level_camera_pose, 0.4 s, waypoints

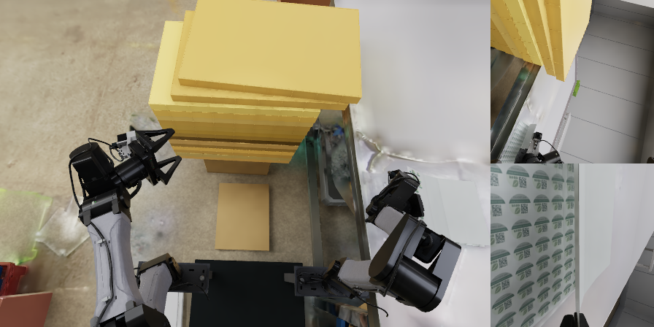R 524 833 173, 84 54 4, 54 -84 0, 2. L -177 622 287, 70 23 67, 1 -95 32, 91. Camera 916, 0 93 36, 100 0 0
R631708293584554504554416500002 L456656322570523567501405532091

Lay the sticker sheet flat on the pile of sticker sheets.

R628716292584554503554416496000 L456656322570523567501405532092
